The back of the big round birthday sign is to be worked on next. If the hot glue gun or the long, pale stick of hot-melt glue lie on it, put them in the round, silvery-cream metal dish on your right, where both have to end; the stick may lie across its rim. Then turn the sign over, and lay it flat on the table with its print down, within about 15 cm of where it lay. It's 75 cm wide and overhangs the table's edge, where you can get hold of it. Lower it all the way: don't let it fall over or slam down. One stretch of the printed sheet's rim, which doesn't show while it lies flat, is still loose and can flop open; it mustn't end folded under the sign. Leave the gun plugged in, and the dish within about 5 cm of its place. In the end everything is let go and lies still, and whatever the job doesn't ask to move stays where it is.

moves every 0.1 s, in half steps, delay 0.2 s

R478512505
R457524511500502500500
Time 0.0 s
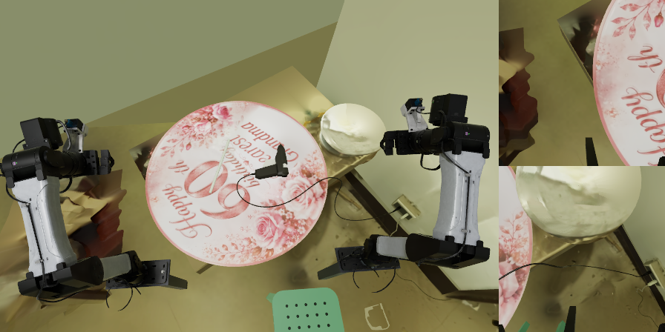C564 R610673355499587549600499505095 L385674341497588548600500507095

R421544519498504500500
R401550524502510500500
R392556532504516500494
R392558538506522500495
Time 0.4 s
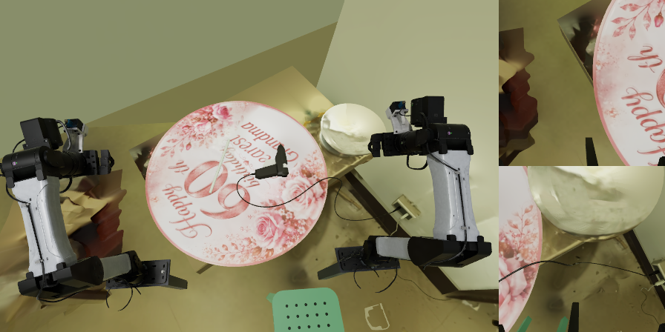C564 R595682357496589544599499510094 L385674341497588548600500507095

R392562544508524500495
R391572548506526500500
R391578548508524500500
R393578548512524501500
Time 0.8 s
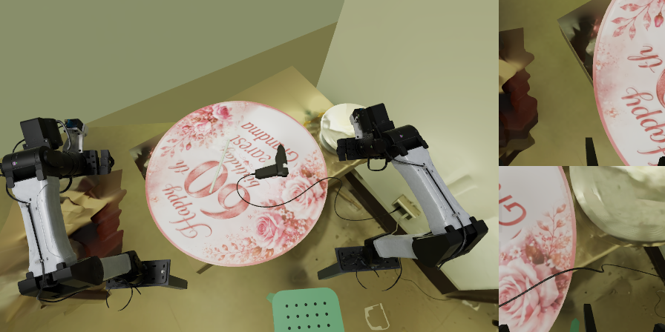C564 R574695361499590543600497508088 L385674341497588548600500507095

R393578548516522503495
R391578548520520505495
R389580551522518505495
R387582549522518505500
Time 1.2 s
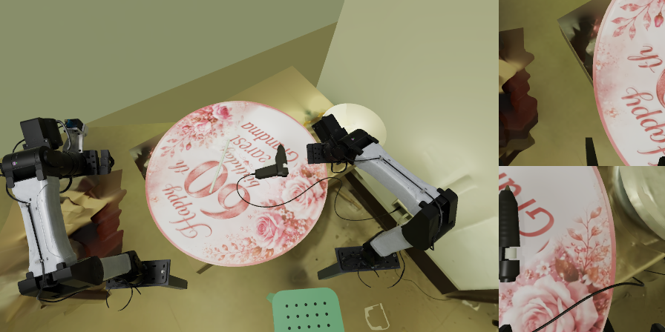C564 R558708365502589545600497503084 L385674341497588548600500507095

R391580548520516505500
R397578546520516505500
R414554543520514505500
R426532542520512507500
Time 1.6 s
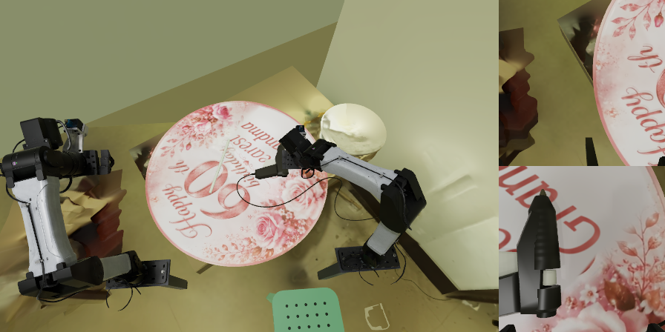C564 R540726369504587549600496500081 L385674341497588548600500507095

R456504535518510507500
R477490525514508505500
R493484516510508501500
R497486512508506500500
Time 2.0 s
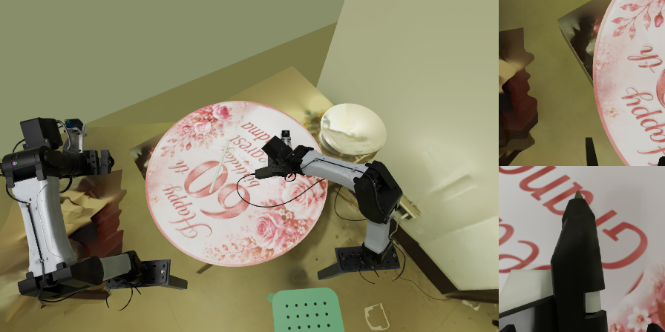C564 R532732373503585553600499497081 L385674341497588548600500507095

R497488510506504500500
R496490508506504498500
R496492506
R498498504
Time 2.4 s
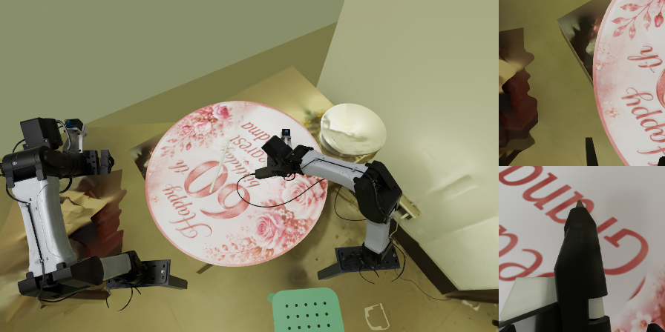C564 R531730374503583555600500495081 L385674341497588548600500507095

R502504500
R504506498
R504504498
R502502498
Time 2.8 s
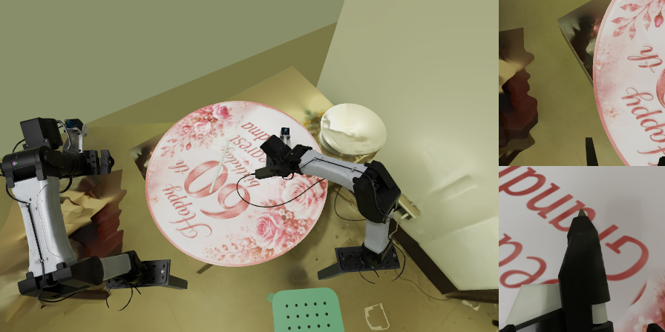C564 R531730375504582557600499494081 L385674341497588548600500507095

hold
hold
hold
hold
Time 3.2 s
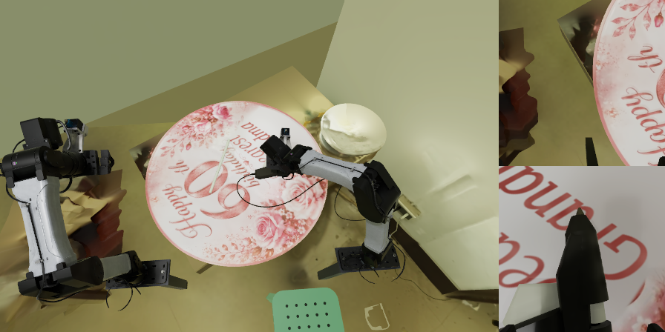C564 R531730375505582556600499494081 L385674341497588548600500507095

R501520522
R503540546498504500500
R501554558
R504556564500506502500
R501548552
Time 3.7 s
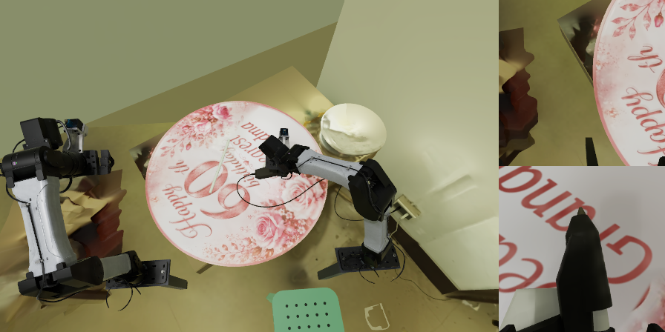C564 R531737379508583555600496491081 L385674341497588548600500507095

R495540544504498506500
R492534535504496508500
R492532531502494508500
R495528524502496506500
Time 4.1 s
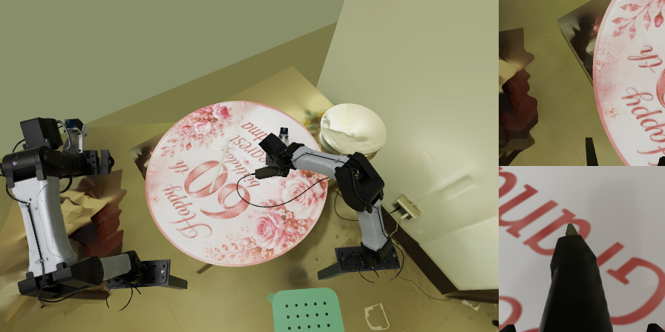C564 R532744384509583555599496489081 L385674341497588548600500507095

R497526518500496504500
R499518512500496504481
R498510508500496504481
R500506506498496502490
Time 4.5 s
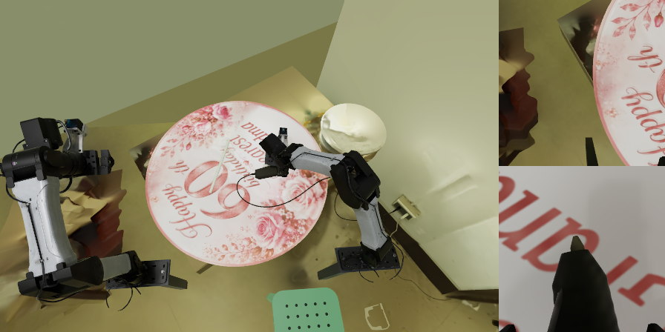C564 R531747387508582556599498489072 L385674341497588548600500507095

R502508504
R502508504
R502508504
R502506504498498502462
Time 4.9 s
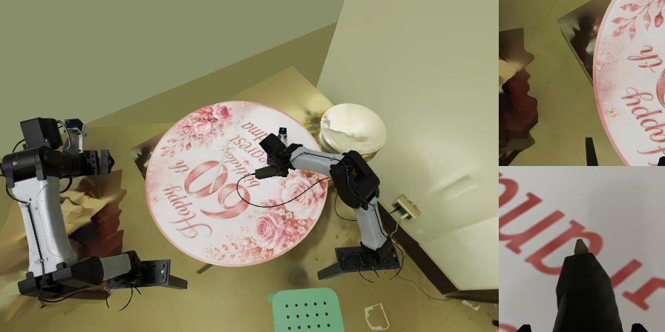C564 R531747387507582556599498490063 L385674341497588548600500507095

R500504502500498502462
R498502500500498502476
R498502500500498502476
R500502498500500502476
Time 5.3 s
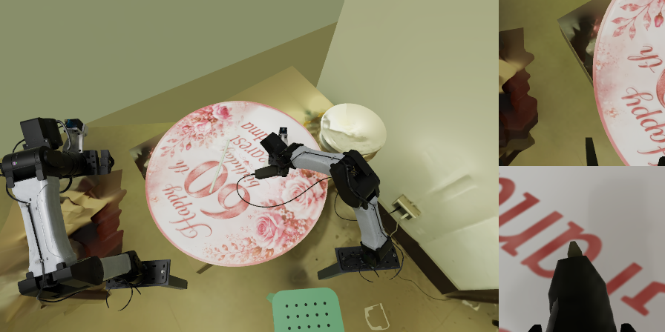C564 R531748388506583556600498491050 L385674341497588548600500507095

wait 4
R504478500
R508454502
R514406505500498502490
R523360509
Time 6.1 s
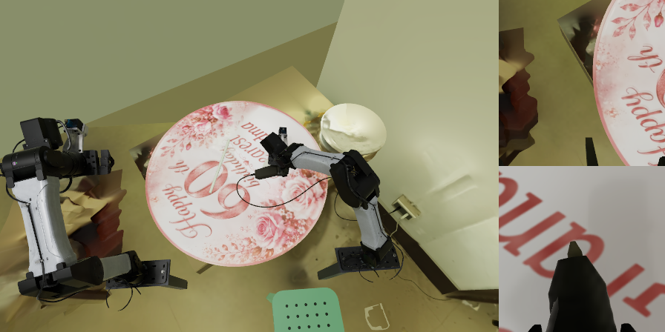C564 R531748388506583556600498492050 L385674341497588548600500507095

R543320521504488502490
R556294535510480505490
R593328549510462505490
R622380557506446504490
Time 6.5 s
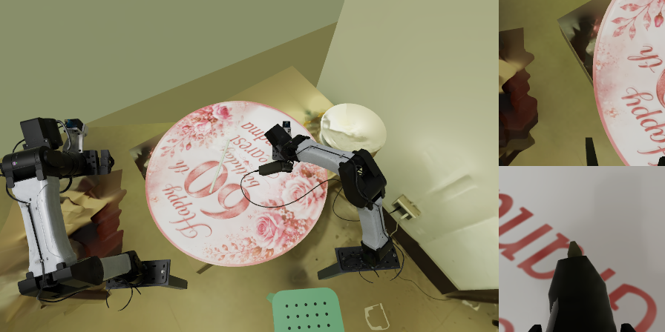C564 R537733391504585553600498495050 L385674341497588548600500507095

R638430560504434500490
R636458558504424498490
R618458557506418502490
R602446560512414505490
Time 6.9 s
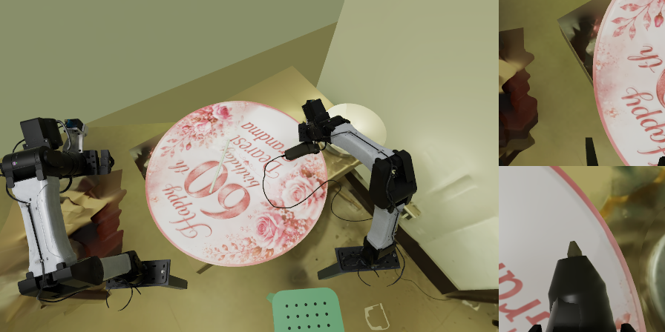C564 R564724402493586551599499515050 L385674341497588548600500507095

R596442564514414507490
R596452566512416505490
R595464555506420504490
R589472541502424506490
